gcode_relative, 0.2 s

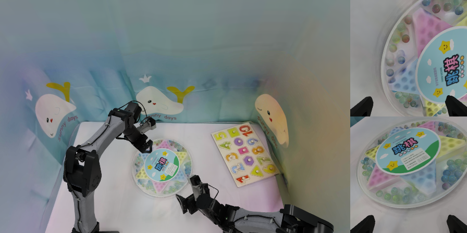R 177 -69 50, 64 57 -52, 53 -81 -24, 92. L 382 125 83, -4 -29 -96, -68 -70 24, 92. Camera -81 -38 984, 57 1 -82, -1 -100 -2

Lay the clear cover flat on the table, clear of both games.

T1 G91 G1 X-1.0 Y0.6 Z-6.3 A-0.3 B-2.1 C1.6 S92.0
T2 G91 G1 X-0.7 Y-0.1 Z-4.2 A-0.1 B-0.6 C-0.6 S92.0
